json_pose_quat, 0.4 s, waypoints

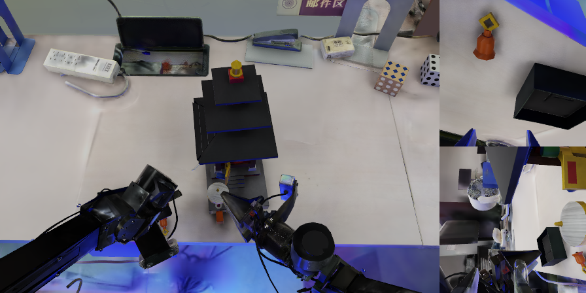R 269 -9 173, 67 73 -14, -4 -15 -99, 26. L 287 161 88, 43 9 -90, -42 90 -11, 39. Camera 0 -2 862, 48 1 -88, -1 -100 -1
{"right": {"position": [0.269, -0.009, 0.173], "rotation": [0.604, -0.712, 0.248, -0.259], "gripper": 0.026}, "left": {"position": [0.287, 0.161, 0.088], "rotation": [0.228, -0.220, 0.948, -0.005], "gripper": 0.039}}

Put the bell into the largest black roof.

{"right": {"position": [0.268, -0.007, 0.177], "rotation": [0.612, -0.709, 0.242, -0.255], "gripper": 0.027}, "left": {"position": [0.263, 0.131, 0.063], "rotation": [0.215, -0.121, 0.969, 0.016], "gripper": 0.038}}
